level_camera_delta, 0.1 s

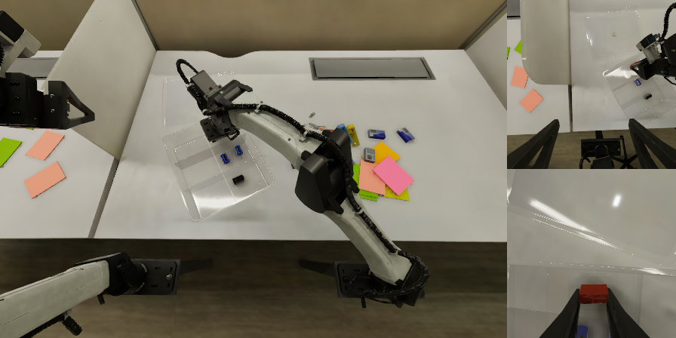R -121 519 366, -27 91 32, 86 8 50, 34. L -340 257 222, 3 89 46, 100 -1 -4, 94. Camera 554, -1 91 41, 100 1 0

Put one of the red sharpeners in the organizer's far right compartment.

R490508502501496503489 L500500500500500500500
